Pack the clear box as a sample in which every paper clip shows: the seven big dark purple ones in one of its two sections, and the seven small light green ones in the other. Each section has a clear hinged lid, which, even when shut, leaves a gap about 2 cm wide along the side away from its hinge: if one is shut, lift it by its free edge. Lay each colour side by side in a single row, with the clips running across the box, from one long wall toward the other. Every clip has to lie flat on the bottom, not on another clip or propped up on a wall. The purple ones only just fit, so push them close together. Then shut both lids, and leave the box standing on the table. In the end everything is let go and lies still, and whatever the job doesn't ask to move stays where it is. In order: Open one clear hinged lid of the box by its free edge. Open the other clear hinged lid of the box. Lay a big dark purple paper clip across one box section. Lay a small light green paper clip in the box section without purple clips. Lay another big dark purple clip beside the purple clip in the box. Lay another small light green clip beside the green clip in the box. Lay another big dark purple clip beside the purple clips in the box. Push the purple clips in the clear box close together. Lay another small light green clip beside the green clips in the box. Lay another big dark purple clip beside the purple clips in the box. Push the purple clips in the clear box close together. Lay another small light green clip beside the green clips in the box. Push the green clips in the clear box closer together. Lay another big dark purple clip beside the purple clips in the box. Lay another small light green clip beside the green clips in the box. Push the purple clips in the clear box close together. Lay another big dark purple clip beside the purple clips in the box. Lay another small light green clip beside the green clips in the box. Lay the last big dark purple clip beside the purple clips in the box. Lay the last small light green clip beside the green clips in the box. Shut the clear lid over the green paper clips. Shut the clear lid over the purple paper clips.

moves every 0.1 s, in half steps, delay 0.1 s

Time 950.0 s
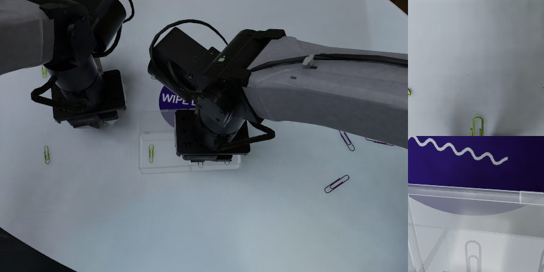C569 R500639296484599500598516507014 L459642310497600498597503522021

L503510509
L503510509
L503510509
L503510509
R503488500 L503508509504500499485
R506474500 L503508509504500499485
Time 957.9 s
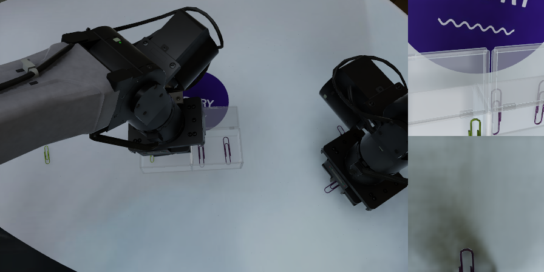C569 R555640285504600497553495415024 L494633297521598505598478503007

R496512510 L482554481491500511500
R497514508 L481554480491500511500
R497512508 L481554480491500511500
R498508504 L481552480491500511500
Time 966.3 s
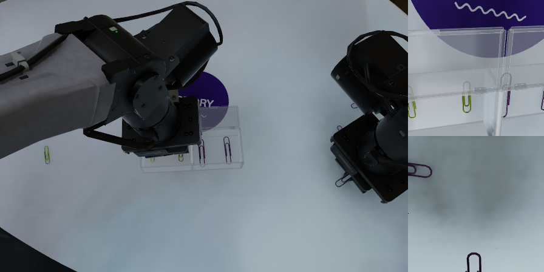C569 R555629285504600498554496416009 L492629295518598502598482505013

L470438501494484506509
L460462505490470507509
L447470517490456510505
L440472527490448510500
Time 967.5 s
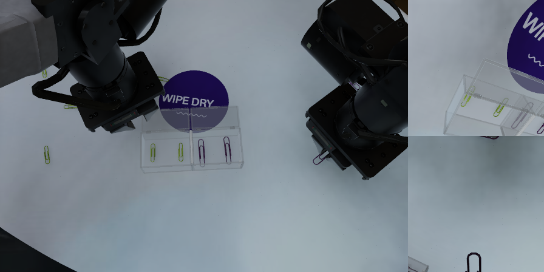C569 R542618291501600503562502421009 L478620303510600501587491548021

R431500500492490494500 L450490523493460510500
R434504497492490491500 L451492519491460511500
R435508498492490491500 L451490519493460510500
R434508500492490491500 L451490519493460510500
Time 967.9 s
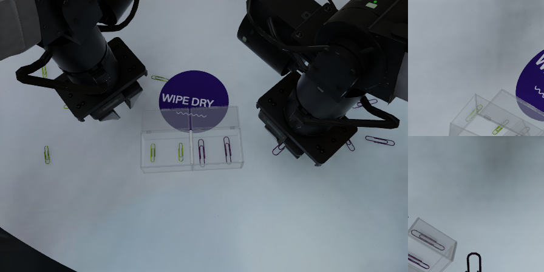C569 R528617294500600503568502426009 L471620307506600501577494564021

R436506500492490491500 L451490519493460510500
R435510501492490491500 L451492519494460511500
R435514498490488490500 L451492519494460511500
R439518497492488488500 L450492517494460511500
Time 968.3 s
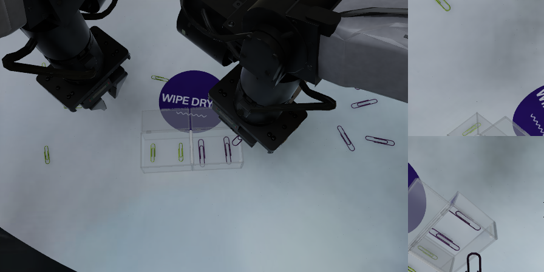C569 R513617298499600504572503431009 L466620311503600501564497577021

R448538495492486488500 L446490521494454508500
R456558492490484487500 L440490524493450507500
R479554490490486487500 L452490516494460506500
R493552490493484490500 L452502516493458504500
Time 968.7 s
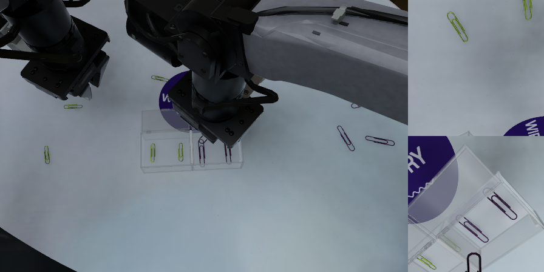C569 R503622300501600502577501436009 L459620315501600501546499589021

R502544490497482494500 L452512513493458504500
R500538492497482497500 L457514513493464504500
R506536489496486496500 L463518513494462503500
R507530487494490494500 L471520513497464503500
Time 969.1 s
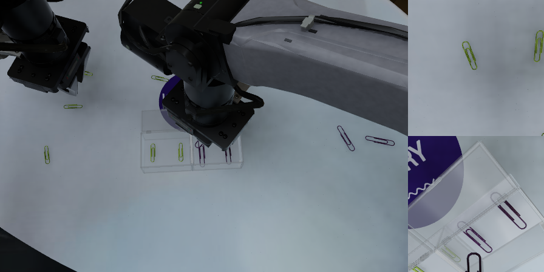C569 R501626300501600502580500440009 L452622318500600499529501596021

R509528486496492493500 L476522515499464501500
R510528485495494491500 L480520511499472501500
R510528485495494491500 L483522505499474501500
R510528485495496491500 L487524501497474503500
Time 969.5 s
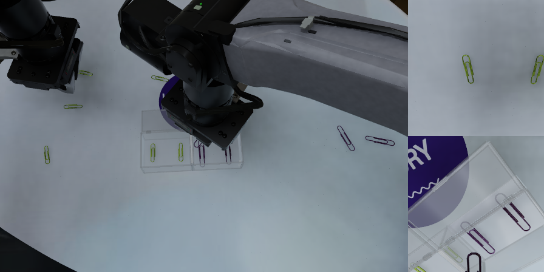C569 R501626300501600502581501442009 L450624320500600499515501599021

R510524488496496493500 L490526501497474503500
R506516492496498496500 L490526501497474503500
R503508497 L490526501497474503500
L490522498497478503500
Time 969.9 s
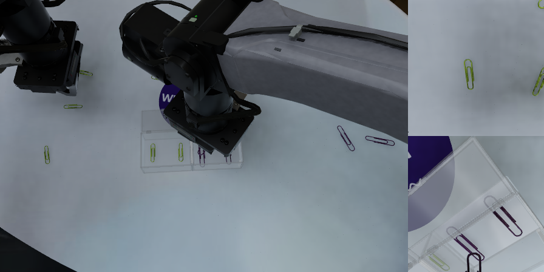C569 R502629298504600500582497443009 L450627320500600499505501600021

L492516500497484503500
L490512498497490503500
L490510498496494501500
L490508498496496501500
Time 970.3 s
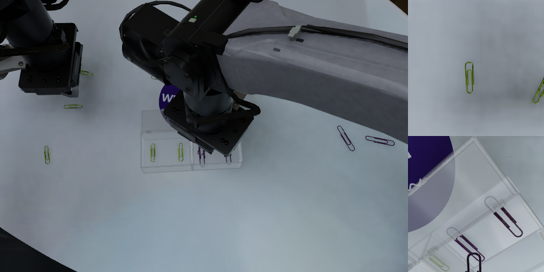C569 R502629298504600500582497443009 L450628320500600500498500600021

L489508497496496501500
L489508497496496501500
L492508497
L494504497
L497502497
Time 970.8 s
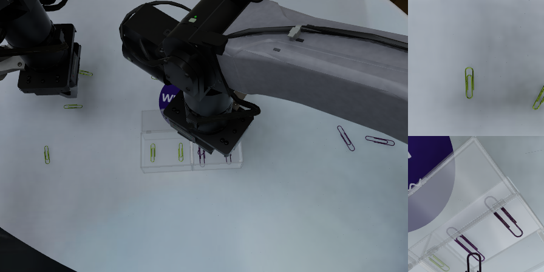C569 R502629298504600500582497443009 L449629320500600499497501600021

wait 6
R504504502 L493514496
R508510503 L486526494
R508520503 L485544495
R503522503 L487548507
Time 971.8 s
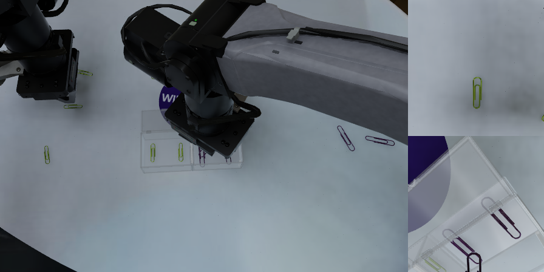C569 R503631298505600499582496443009 L447632318499600496495504600021

R498516507 L495536515507502499500
R497516508503486503500 L501530518508504500500
R497518508501474501500 L504526518510506499500
R500516506501474501500 L504520516507506499500
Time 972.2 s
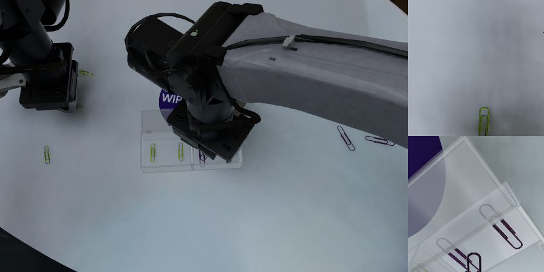C569 R503634298504600499584496446009 L446638318499600495494505600021

R498514507501470501500 L504522513507506499500
R500510506501470501500 L504520513507504499500
R498510507501468501500 L504520510507504499500
R500508506501476501500 L505516511504504499500
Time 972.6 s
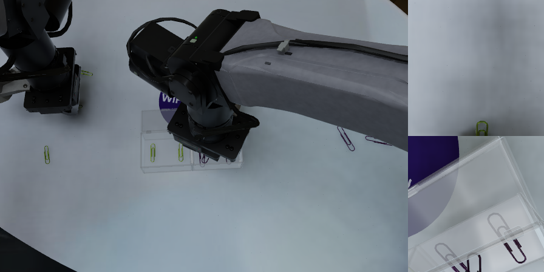C569 R503636298504600500591496458009 L446641318499600495494504600021

R500510506501468501500 L504508513504504499500
R500512506501460501500 L504508513504504499500
R500512506501450501500 L504508513504506499500
R500512506501446501500 L504508513504504499500
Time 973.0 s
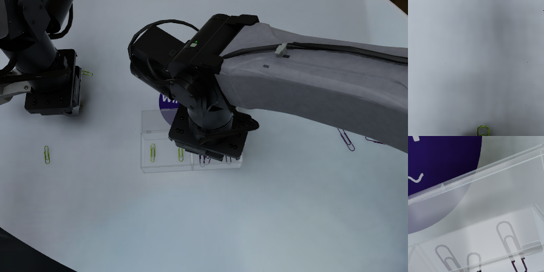C569 R503637297504600500596496473009 L446642318499600495494504600021

R500508506501444501500 L504508513504504499500
R498506507501444501500 L504508513504504499500
R498504507501460501500 L504508513504504499500
R498502507500476500500 L504508513504504499500
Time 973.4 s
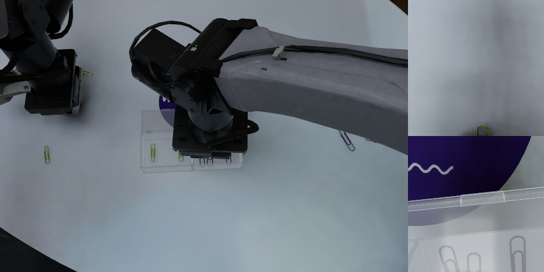C569 R503639297503600501600497498009 L446642318499600495494504600021

R500502506500488500500 L504508513504504499500
R500500506501494501500 L504508513504504499500
R498496507 L504508513504504499500
R498496507 L504508513504504499500
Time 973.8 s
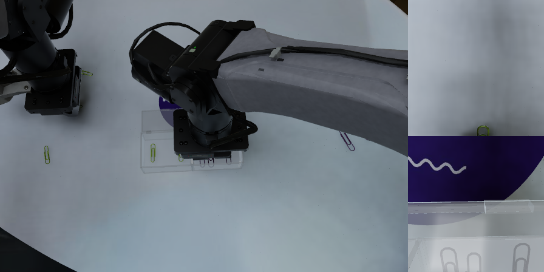C569 R504640297504600501600496506009 L446642318499600495494504600021

R498496507 L504508513504504499500
R500496506 L504508513504504499500
R498496504 L504508513504504499500
R498496504 L504508513504504499500
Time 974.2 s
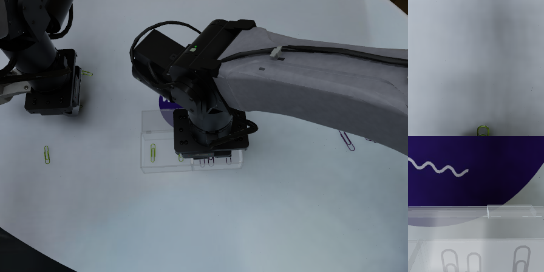C569 R504640298503600501600497507009 L446642318499600495494504600021

R499496501 L505508511504506499500
L504508513504504499500
L504508513504504499500
L504508513504504499500
L504508513504506499500
L504508513504504499500
L504508513504504499500
L504508513504504499500
L504508513504504499500
R500496500500500500506 L504508513504504499500
R500498500500500500506 L504508513504504499500
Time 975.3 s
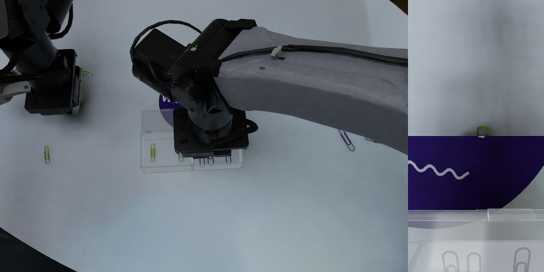C569 R503640298503600501600497507009 L446642318499600495494504600021

L504508513504504499500
L504508513504504499500
L504508513504504499500
L504508513504504499500
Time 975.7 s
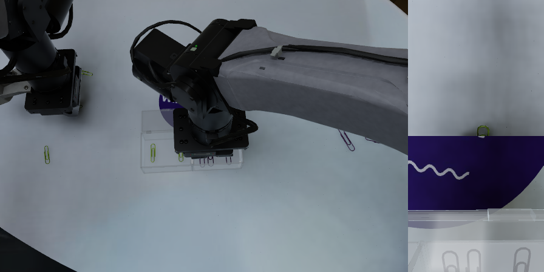C569 R503640298503600501600497507014 L446642318499600495494504600021

L504508513504504499500
L504508513504504499500
R500486500 L504508513504504499500
R500474500 L504508513504504499500
R513468505 L504508513504504499500
R525464506 L504508513504504499500
R524466505 L504508513504504499500
R520480500500498500486 L504508513504504499500
R516502490499496496486 L504508513504504499500
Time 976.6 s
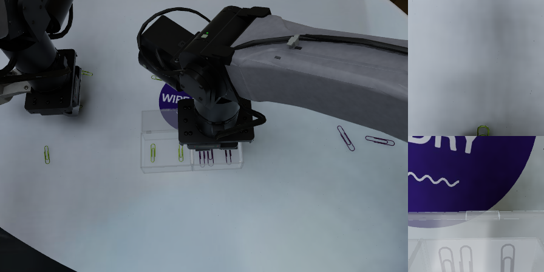C569 R505636300501600503600499505008 L446642318499600495494504600021

R516516488497496494500 L504508513504504499500
R512520489497498494500 L504508513504504499500
R506516494 L504508513504504499500
R503518497 L504508513504504499500
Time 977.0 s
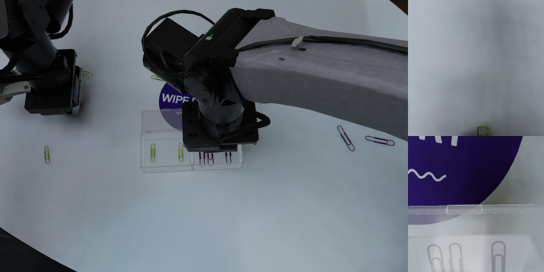C569 R506637299502600502600497505000 L446642318499600495494504600021

R503522497 L504508513504504499500
R503524497 L505508511504504499500
R501524499 L504508513504504499500
R500526500 L504508513504504499500
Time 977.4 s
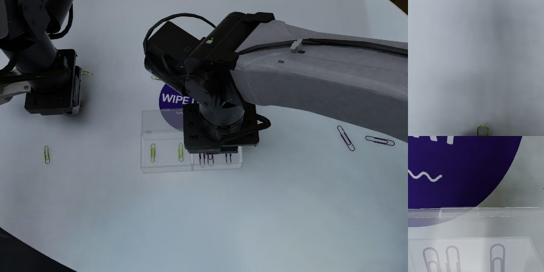C569 R507638299502600502600498505000 L446642318499600495494504600021

R501524499 L504508513504504499500
R501524499 L505508511504504499500
R503522497 L504508513504504499500
R503520497 L504508513504504499500
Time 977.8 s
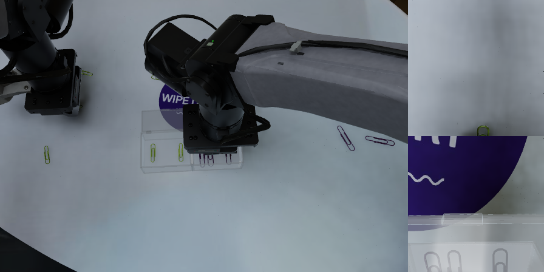C569 R506639299502600502600498505000 L446642318499600495494504600021

R503520497 L504508513504504499500
R503520497 L504508513504504499500
R504520496 L504508513504504499500
R504518496 L505508511504504499500
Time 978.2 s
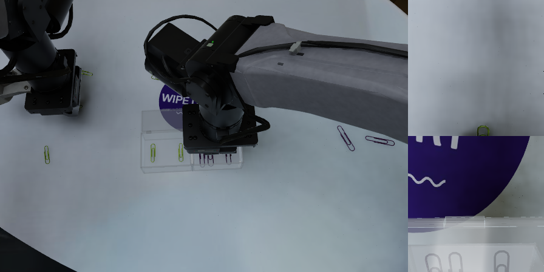C569 R506639299501600502600498505000 L446642318499600495494504600021

R503514497 L504508513504504499500
R501508499 L504508513504504499500
R501508499 L504508513504504499500
R501508499 L504508513504504499500
R503508500 L504508513504504499500
R503506500 L504508513504504499500
R503506500 L505508511504504499500
R503506500 L505508511504504499500
R503506500 L504508513504504499500
R503506500 L504508513504504499500
R503506500 L504508513504504499500
R503502500 L504508513504504499500
R504496502 L504508513504504499500
R506496500499500499519 L504508513504504499500
R506498500499498499519 L504508513504504499500
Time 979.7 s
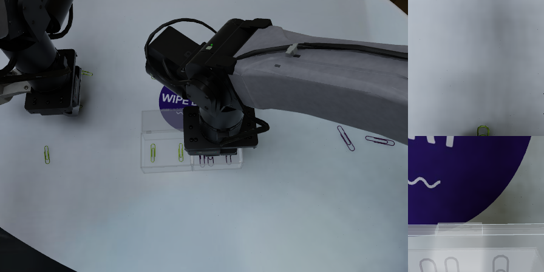C569 R506640299502600502600498506002 L446642318499600495494504600021

R507498499499498499534 L504506513504504499485
R511498497499500496521 L504506513504504499485
R513500496499500496511 L504506510504504499494
R510498496 L504504507
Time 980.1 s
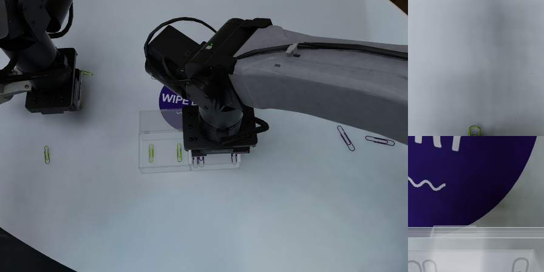C569 R506640299502600503600498507038 L446642319499600497494503600007

R509498495497502497493 L504490507
R509496495497502497493 L504476507
R507478496 L504444507
R504460496 L503410506
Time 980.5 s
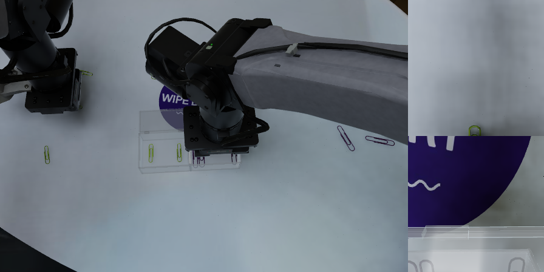C569 R507640299503600503600497507032 L446641319499600497495503600007

R502428496 L513390496501518499500
R499394499 L520384481500534500500
R493374501 L535386461497548500500
R497370497 L545386452500554500500
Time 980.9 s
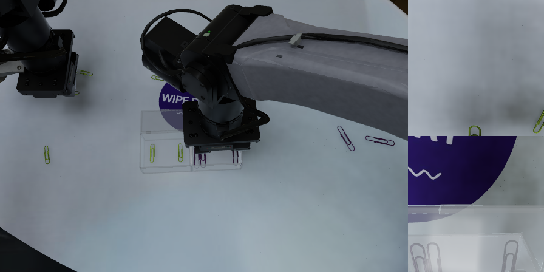C569 R507635299505600501600495507032 L447632321499600498503502600007

R506382492 L555406448500558500500
R509390489 L555428445500558500500
R531416489501496504492 L552446447500558500500
R554438493503490506492 L552454453501558499500
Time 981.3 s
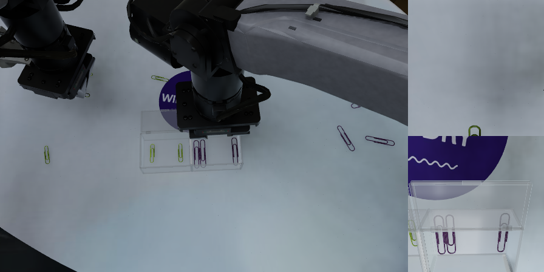C569 R506624300505600501600495507030 L455625316498600497530504595007

R578452498503486506500 L546456456503552497500
R590460505504486507500 L541458456503548497500
R580462512507486510500 L534460457501542499500
R573462516510484513500 L532464456501540499500
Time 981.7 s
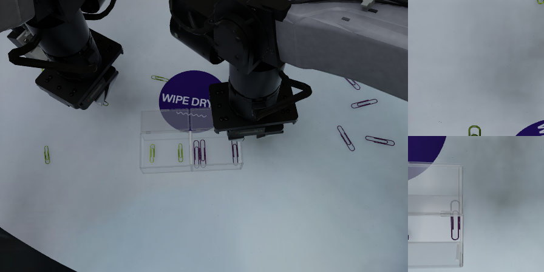C569 R520623299509600497599491512024 L463624312498600498553503584007

R569460517512482516500 L532466453501540499500
R565458519512482516500 L531466454501540499500
R569458520512482516500 L532464456501540499500
R567460521514480514500 L532464458501540499500
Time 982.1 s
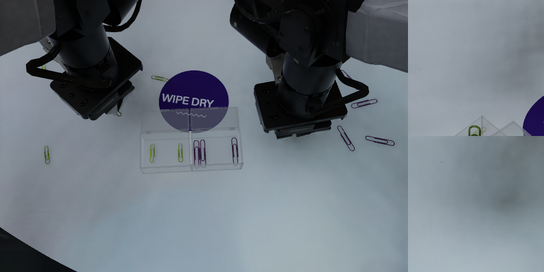C569 R534623300508600496598493518024 L469624308497600498569503573007

R567464519512480513500 L529464458501538499500
R569466517512480513500 L529464458501540499500
R572470520514480512500 L531464457501540499500
R570472519514480512500 L529464458501538499500
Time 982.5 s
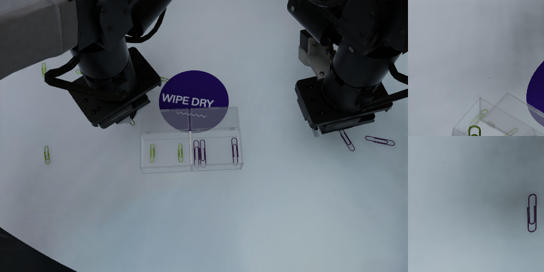C569 R547623301507600495597495524024 L474624305497600498581503558007

R559490518515480510500 L532476458503540497500
R542504518515478510500 L531484460503540497500
R531510518515480510500 L531492463503538497500
R512508522518480510500 L529496472504540496500
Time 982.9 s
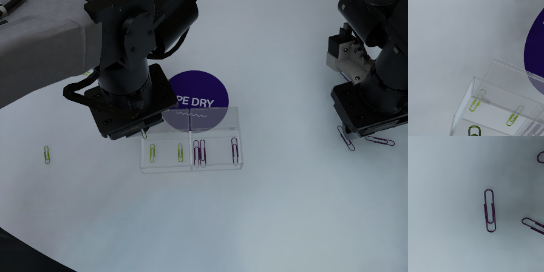C569 R559626301506600494595497531024 L479625299496600497591505542007

R499502525518482510500 L527498482506540494500
R491498525520484509500 L523502486506536494500
R488490525520488509500 L519498491506528494500
R491486522517494509500 L514498495506526494500
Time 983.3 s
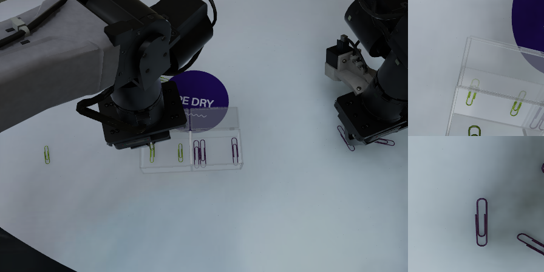C569 R561631301505600495592498539024 L482627296496600497597505526007

R492480521515498507500 L511500497506524494500
R491476520515500507500 L510504496504524496500
R492476518513500507500 L510504496504524496500
R493476515513500507500 L510506496504526496500
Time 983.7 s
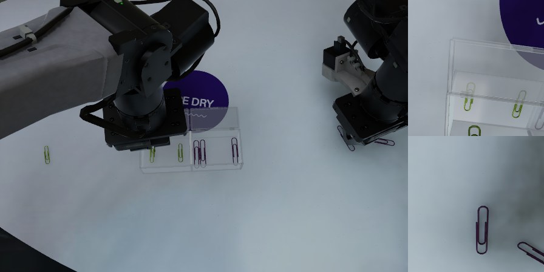C569 R560632302504600497591498541024 L482629296497600498599504516007

R493476515513500507500 L510504496503522497500
R493476515511502506500 L510500496503516497500
R494478511510502504500 L510494496503510497500
R494486508506502503500 L509492495503506497500
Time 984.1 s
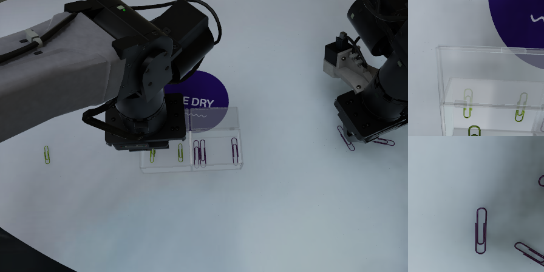C569 R560630302503600500591498541024 L482631296497600499600503508007

R496492507 L509490495503506497500
R497496506 L507490493
R497496506 L506490494
R497496506 L503490497
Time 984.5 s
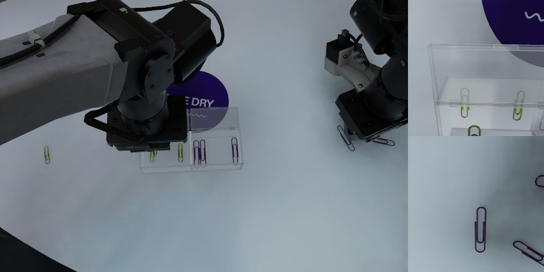C569 R560629303502600501591498541024 L483631296497600499600503505007

R497496506 L503490500
R497496506 L503488503
R498498504 L501488501
L501490501
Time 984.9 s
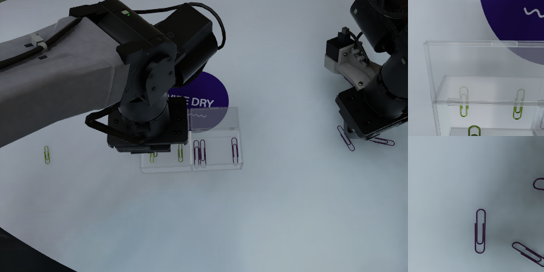C569 R560629303502600502591497541024 L483631295497600499600503505007

L501490501
L501494501
hold
hold
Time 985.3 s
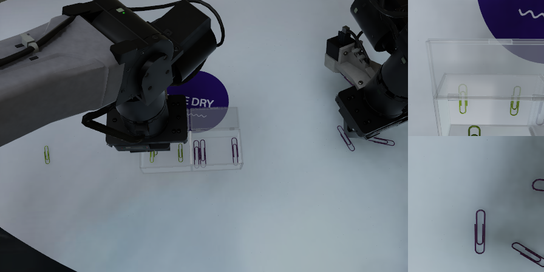C569 R560629304502600502591497541024 L483630296498600500600502505007

hold
R501514501 L500508497
R504528504 L500516494
R506544506 L499526496
R507558502 L500530497
R509560492493498498500 L503526503
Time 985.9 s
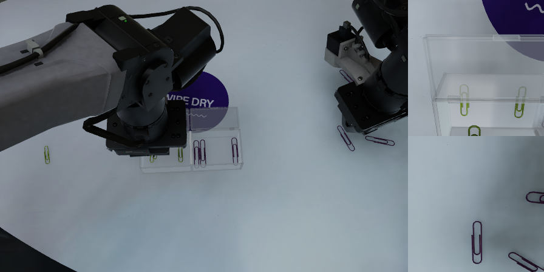C569 R559630306501600506592497540024 L483632295498600499600502504007

R507558487492498497500 L504526504
R506550486493498498500 L504528504
R506546486493496498500 L501530501
R506546483492496497500 L500530500
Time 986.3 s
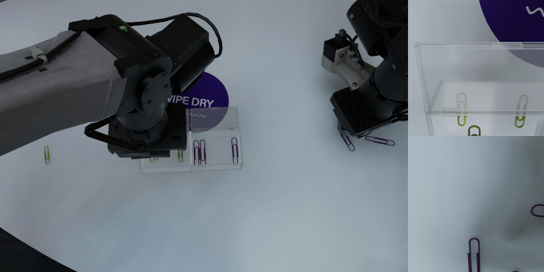C569 R560635307501600505592497539024 L483635295499600501600501504007

R508544482492496497500 L501528501
R508546479490496498500 L501528501497500503500
R509542478490496498500 L500528500
R508536479490496498500 L497532497496500504500
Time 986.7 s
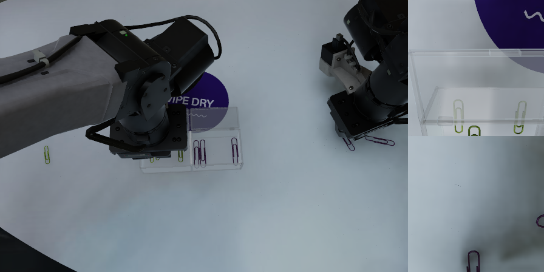C569 R560638307501600506592497539024 L483636295500600502600500504007

R506530478490496498500 L496534496494500506500
R506528478489496497500 L496532496494500506500
R506528475489496497500 L497528497494500506500
R506528475489496497500 L497528497494500506500
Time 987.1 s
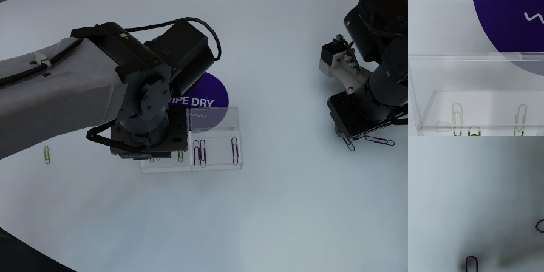C569 R560639307501600506592497539024 L483636296500600502600500504007

R506522478492496497500 L496528496494500506500
R502512487494496500500 L496528496494500506500
R500506492 L496522496496500504500
R502508490 L497512497
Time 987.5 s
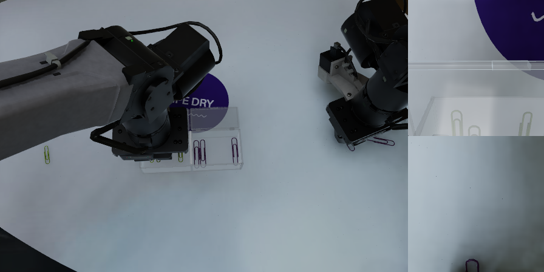C569 R560641306501600504592497540024 L483639295499600501600501504007

R500506492
R500506492
R500508492
R500508492
R500506492
R500506492
R500508492
R500508492
R500506492497500500483 L500500500500500500506
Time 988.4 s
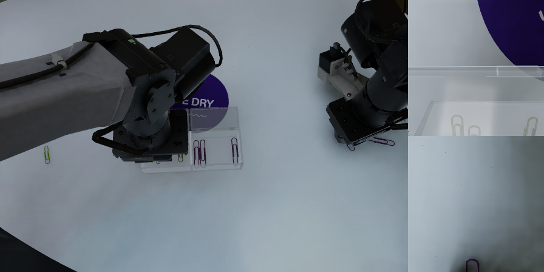C569 R561641306501600504592497540024 L483640295498600500600502504007

R500504492496500498483 L500500500500500500506
R499504490496500501493
R499504490
R499490490 L503486500
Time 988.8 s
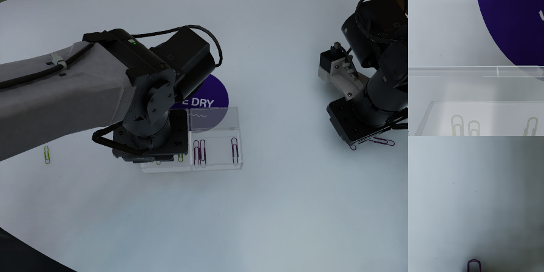C569 R561641306502600504592497540009 L483640295498600500600502504012

R499476490 L503474500
R499442490 L506436500
R499410490 L507400502
R476376492499494501500 L508374503
R455358488500488500500 L504366496
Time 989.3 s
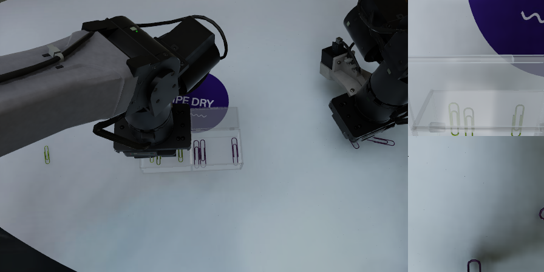C569 R560635306501600503592498540009 L485634296498600500600502504012

R433390473496486498500 L475396485499496501510
R420430460492486497500 L451428480497492503510
R428462453490492496500 L434452480497490503506
R432478460490496496500 L416466484497488503500
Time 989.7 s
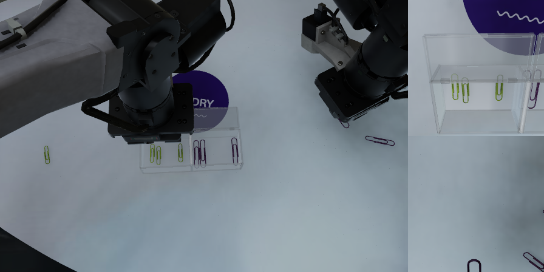C569 R549621307499600506587497549009 L485623296499600501600501504021

R429486471493498496500 L400474488497488503500
R426488477494496497500 L394474488499488501500
R447488482 L421472490500494500500
R447486485497500497500 L425474488501496499500
